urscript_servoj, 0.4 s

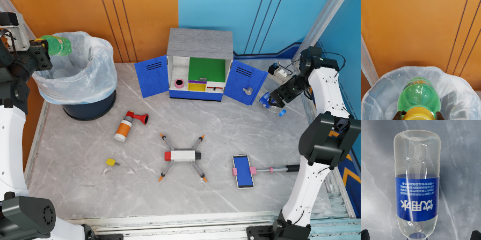R joints -15 135 126 -70 -12 -50, 494 -402 90, 23 14 -96, 58 -81 2, 93. L joints 13 97 103 -24 12 3, 511 386 388, 96 0 -29, 1 -100 2, 30. Camera 2 18 860, 47 -3 -88, -5 -100 0
servoj([-0.2629, 2.3567, 2.2003, -1.2289, -0.2022, -0.8701]) # right
rq_move(0) # right
servoj([0.2272, 1.6908, 1.7995, -0.4113, 0.2160, 0.0488]) # left
rq_move(174) # left

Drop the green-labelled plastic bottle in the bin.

servoj([-0.2614, 2.3567, 2.2003, -1.2289, -0.2022, -0.8701]) # right
servoj([0.2453, 1.7437, 1.8498, -0.3251, 0.2583, 0.0652]) # left
rq_move(255) # left
